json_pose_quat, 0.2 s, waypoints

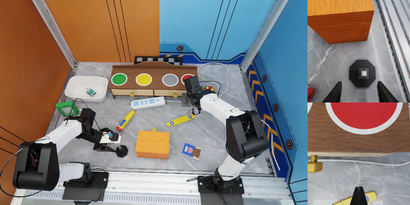R 401 -182 97, 53 0 -85, 1 -100 1, 2. L 151 184 65, -7 -69 -72, -99 14 -3, 54. Camera -134 -26 905, 54 4 -84, 4 -100 -2
{"right": {"position": [0.401, -0.182, 0.097], "rotation": [0.003, 0.961, 0.007, 0.276], "gripper": 0.002}, "left": {"position": [0.151, 0.184, 0.065], "rotation": [0.272, 0.605, -0.703, 0.255], "gripper": 0.054}}

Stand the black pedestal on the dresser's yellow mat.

{"right": {"gripper": 0.001}, "left": {"position": [0.145, 0.183, 0.066], "rotation": [0.285, 0.606, -0.699, 0.252]}}
